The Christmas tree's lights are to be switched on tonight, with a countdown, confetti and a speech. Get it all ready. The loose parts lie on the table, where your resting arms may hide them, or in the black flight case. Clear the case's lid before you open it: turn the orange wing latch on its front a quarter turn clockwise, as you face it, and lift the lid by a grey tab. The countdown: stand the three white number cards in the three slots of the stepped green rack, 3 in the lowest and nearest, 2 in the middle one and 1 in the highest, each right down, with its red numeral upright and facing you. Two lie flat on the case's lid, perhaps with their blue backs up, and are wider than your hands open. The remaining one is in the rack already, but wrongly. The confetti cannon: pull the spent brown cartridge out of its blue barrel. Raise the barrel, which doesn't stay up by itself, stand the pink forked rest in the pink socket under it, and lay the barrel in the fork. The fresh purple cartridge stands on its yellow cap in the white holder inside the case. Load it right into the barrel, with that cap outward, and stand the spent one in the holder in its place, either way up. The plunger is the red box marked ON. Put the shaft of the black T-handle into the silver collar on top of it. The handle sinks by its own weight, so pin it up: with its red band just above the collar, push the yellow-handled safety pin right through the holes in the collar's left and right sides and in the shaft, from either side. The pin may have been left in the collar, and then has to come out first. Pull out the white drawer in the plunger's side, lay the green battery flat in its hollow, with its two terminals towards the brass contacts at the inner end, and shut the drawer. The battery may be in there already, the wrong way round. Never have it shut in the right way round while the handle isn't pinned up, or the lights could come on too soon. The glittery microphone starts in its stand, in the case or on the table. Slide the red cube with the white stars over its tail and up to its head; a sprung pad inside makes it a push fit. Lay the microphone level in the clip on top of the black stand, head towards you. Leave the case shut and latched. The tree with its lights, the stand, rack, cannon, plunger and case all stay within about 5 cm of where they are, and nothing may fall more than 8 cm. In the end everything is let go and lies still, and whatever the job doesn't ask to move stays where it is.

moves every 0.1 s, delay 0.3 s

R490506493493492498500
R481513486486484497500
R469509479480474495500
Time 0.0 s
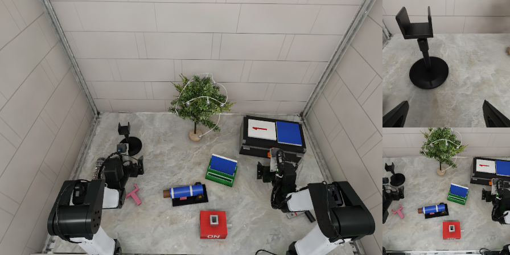C550 R590719381508542590401513502096 L438715387506538592600498494096

R461500477479467495500
R455487479479461495500
R453483477479458496500
R455484476479458497460
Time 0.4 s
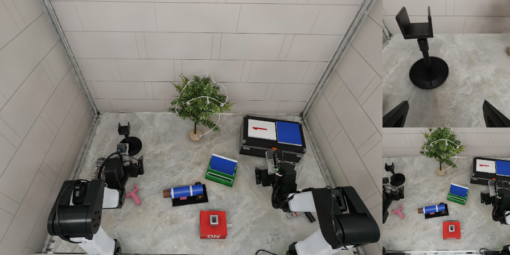C550 R583721376494555583403515483096 L438715387506538592600498494096

R458485475481460498460
R462487474483462500462
R465487474485464501483
R465489473486464503490
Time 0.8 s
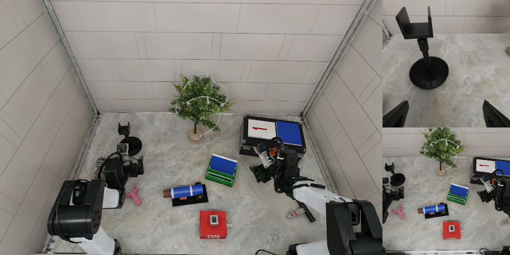C550 R571712375467567567417513446056 L438715387506538592600498494096

R465489472488464504500
R465487475491465505500
R465485479494467506500
R468490484495474506500
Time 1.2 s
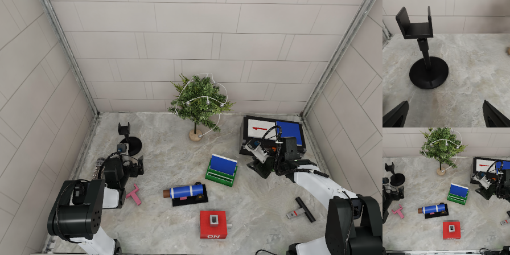C550 R562707372449572547438507421039 L438715387506538592600498494096

R472495487496480505500
R481498488496488504500
R488498490496492503500
R492496493497495503500
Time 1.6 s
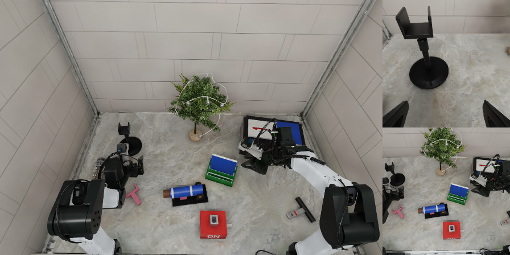C550 R555704371437571530460503408039 L438715387506538592600498494096

R493495494497496503500
R493496494497497503500
R493496495497497503500
R494496496498497503500
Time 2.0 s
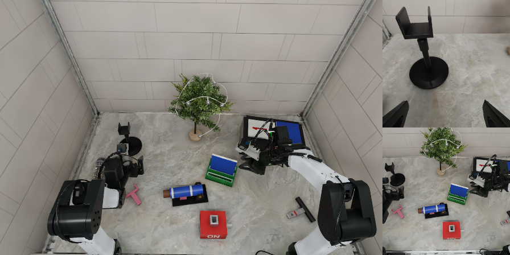C550 R553704370435571527464503407039 L438715387506538592600498494096

R496498497498498502500
R498499497
hold
hold
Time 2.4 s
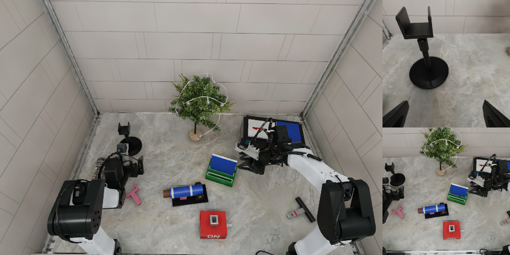C550 R552703369433570525466500406039 L438715387506538592600498494096

hold
hold
hold
R496504505502501500500
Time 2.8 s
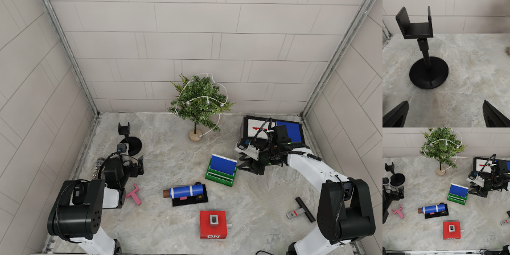C550 R551703368433570523466499406039 L438715387506538592600498494096

R492508508503502500500
R488513509
R487519507501502499500
R491522505499503499500
R495521504498503498500
R498517503499504498500
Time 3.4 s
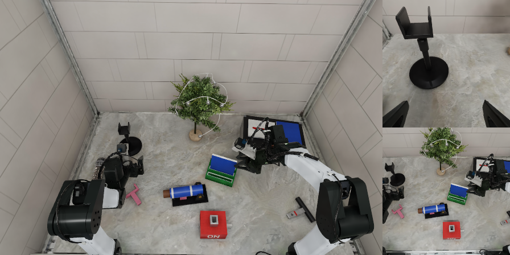C550 R547704370431568524468501405039 L438715387506538592600498494096

R499515503499503498500
R499515501499503497500
R500516501498503497500
R502514500498503497500
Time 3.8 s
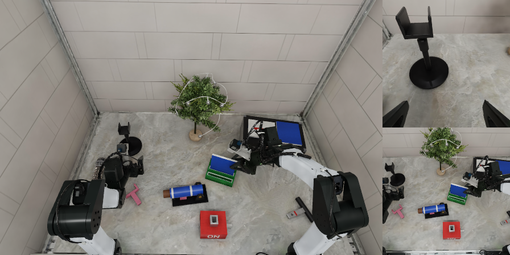C550 R544707371430568523468500405039 L438715387506538592600498494096

R504512500499503497500
R505511500499503497500
R505510500499503498500
R505510499499503498500
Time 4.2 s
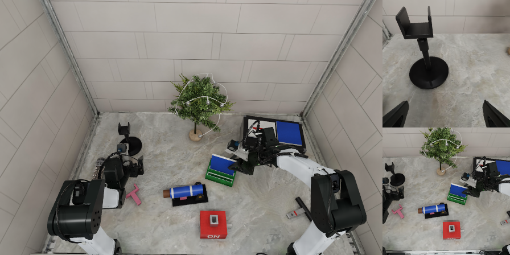C550 R543709371431568523469500405039 L438715387506538592600498494096

R505510499499503498500
R504509499499503498500
R503505501
R502502502
hold
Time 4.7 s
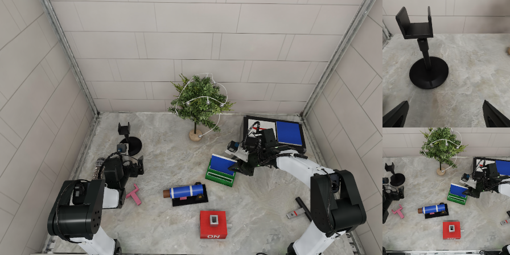C550 R544711371432569523467499405039 L438715387506538592600498494096

hold
hold
hold
R500500499499500500461
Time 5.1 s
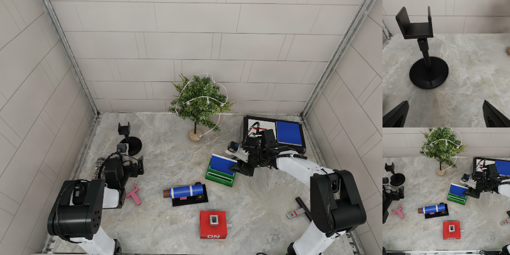C550 R544711371433570525466500406039 L438715387506538592600498494096

R500500499499500500461
R500500499499500500483
R500500499499500500492
R500500499499500500492
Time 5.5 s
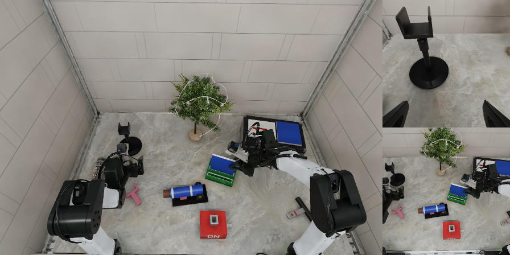C550 R544711371433570524466500406009 L438715387506538592600498494096

R500500499499500500492
R500496498 L509498495499503490500
R501492497498500500492 L518497490498506480500
R501489497 L529491483497511468500
R500485498 L536483478496513459500
R500481498 L540476476495515454500
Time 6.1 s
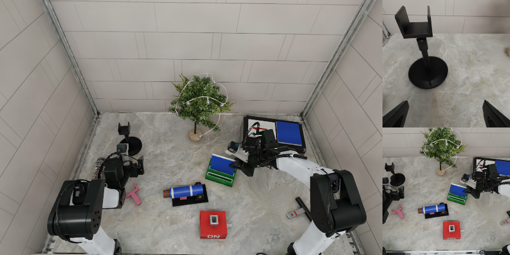C550 R544711371433570524466500406009 L440716386510539592599492493096

R500479499 L543474474494517452500
R500473499 L542473474491519452460
R499468499 L541473474489520452460
R497460501506497502492 L539467476487521453461
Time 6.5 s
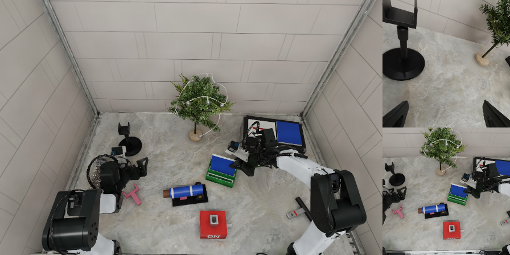C550 R544710370433571522466497406009 L449710380534533588588454484096

R495453504510496503492 L538465476486523455482
R489454506520490506492 L536462477484524457490
R484456508530485508492 L535459478483526459500
R478461507538480510492 L533459480481527463500
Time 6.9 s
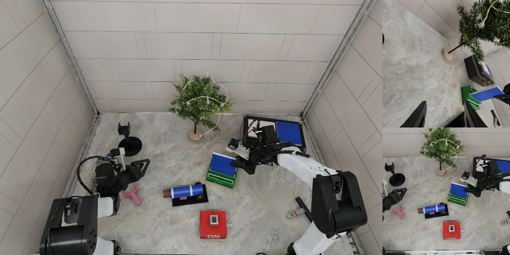C550 R544705370434572522466497406009 L460705373560524576555418482040

R473466504541477511492 L531460483480528467500
R468469500545475511492 L528465488481525474500
R465466499548473512492 L526470493482523479500
R463462496551473513492 L525478497488518486500
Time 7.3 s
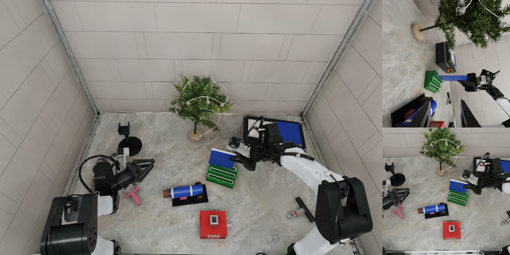C550 R541700372428563529478518404009 L469695367582510557517402493040

R461457495553473514492 L525484500493514491500
R459456492554474514492 L517489500497509495500
R458456491554475514492 L509491500500505498500
R458459491552477514492 L503492501501503499500
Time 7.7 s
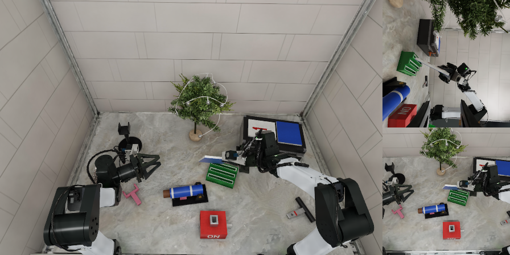C550 R532700371417547530497550413009 L476690366591503541500400508040

R459464492550479513492 L502493502
R461470494546482512492 L502493502
R463471495544484512492 L501494502
R467472496541487512492 L501495501
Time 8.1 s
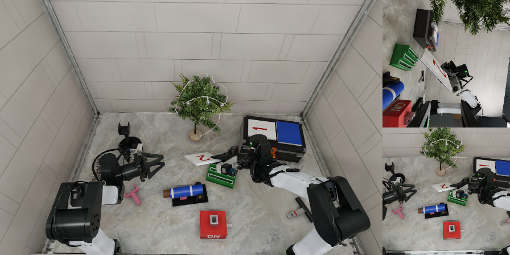C550 R520693369407526525507582443009 L478689365593502537498401510040

R469472498538489512492 L501498500
R474472500531491511492
R479474501525493509492
R487476501518496507492
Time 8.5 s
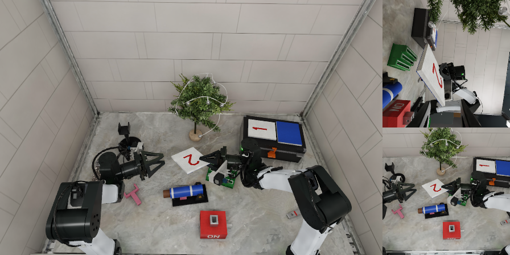C550 R509693368403514518508595470009 L479688366593502536498400509040

R492479500514498506492
R495481500511498505492
R496483501509499504492
R496485501508499503492
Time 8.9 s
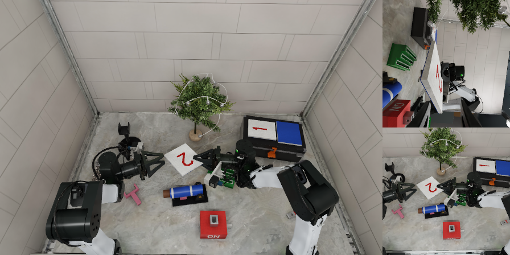C550 R505691368401507514505599484009 L479688366593502536498400508040

R496486501507499503492
R496487501507499503492
R498491500505499502492
R499496500
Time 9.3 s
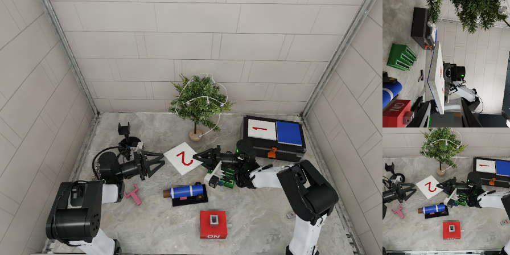C550 R504689368401505514504599488009 L479688366593502536498400509040

hold
hold
hold
L507499504501498500500
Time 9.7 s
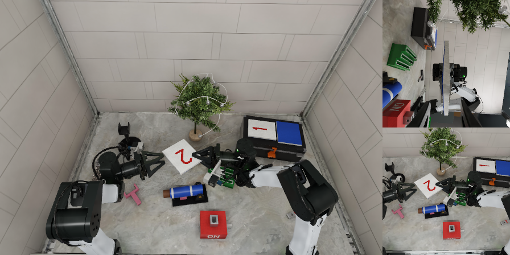C550 R504686368401503513502600493009 L479688366593502536498400509040

L513497508501497499500
L519498510501497499500
L520498513500497499500
L515498512500496499500
L511498511500497499500
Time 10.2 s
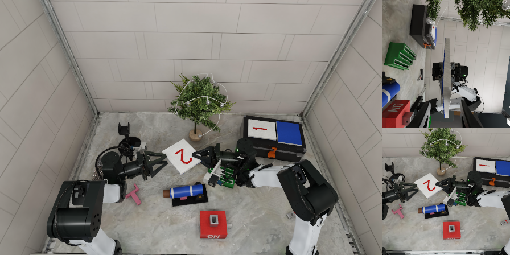C550 R504686368401503513502600493009 L483688366594501534498400508040

L508499509500497499500
L508499508
L505499506
L501498504
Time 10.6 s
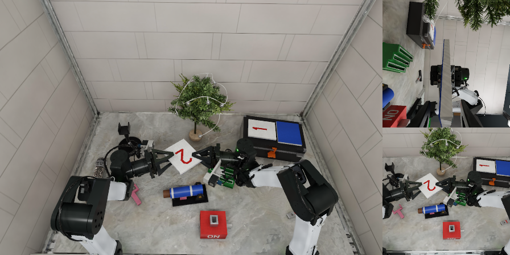C550 R504686368401503513502600493009 L489687368594501534498400508040

L498499504
L498499504
L498499503
L498499503
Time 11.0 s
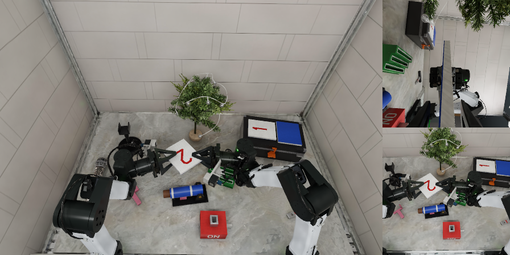C550 R504686368401503513502600493009 L490687368594501534498400508040

L498499503
L498500502
L499500501
hold
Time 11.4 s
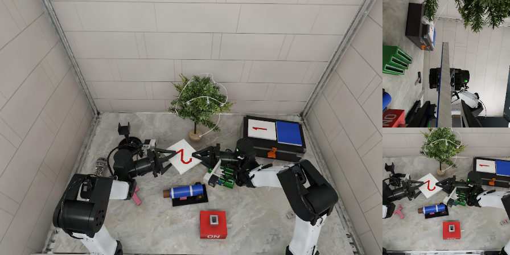C550 R504686368401503513502600493009 L490687369594500535497400508040

hold
hold
L500500500500500501460
L500500500500500501460
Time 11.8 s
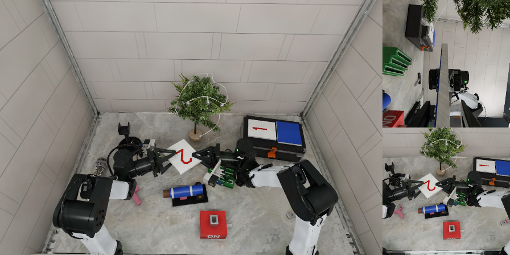C550 R504686368401503513502600493009 L490687369593500536497400508040

L500501500500500500482
L500500500500500500491
L500500500500500500491
L500499500500500500491
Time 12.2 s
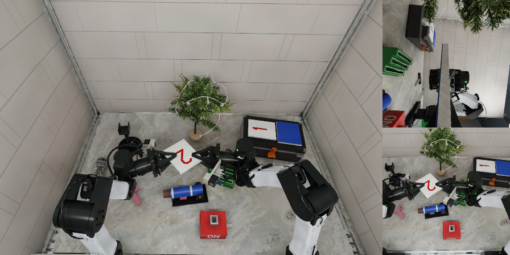C550 R504686368401503513502600493009 L490687369593500536497400508010

R500500499500500500523
R500500498500499500523
R510499497500499500518
R521499495
R534499494
R544499493
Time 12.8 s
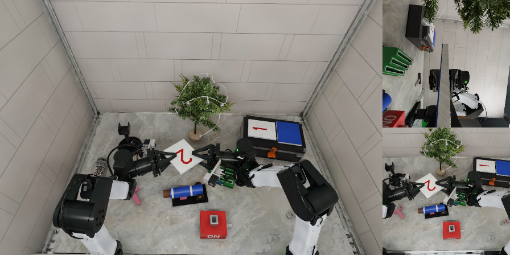C550 R504686368401503513502600493031 L490687369593500536497400508010

R540493494
R532490494503500501500
R518491493
R511493492
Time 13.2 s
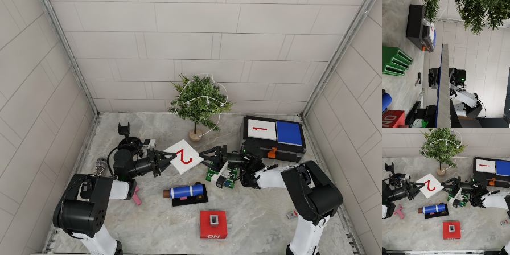C550 R514689368401504514503600490031 L490688369593501536498400508010

R507494493
R506494494
R506494494
R506494495
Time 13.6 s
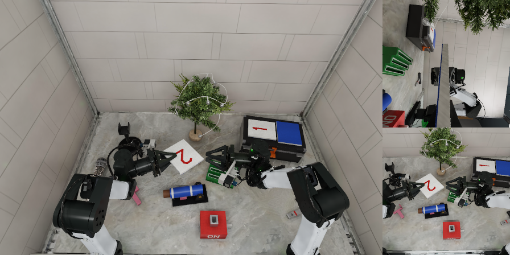C550 R517688368401504513503600491031 L490688369593501536497400508010

R506495496
R504497498
hold
hold
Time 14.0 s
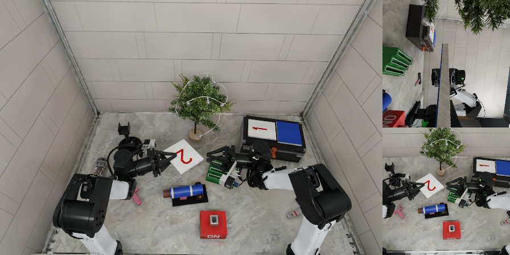C550 R518686366401503513502600492031 L490688369593501536497400508010

hold
hold
R500499501489503501508 L496498499501494500491
R500498501479505501508 L492497498501488500491
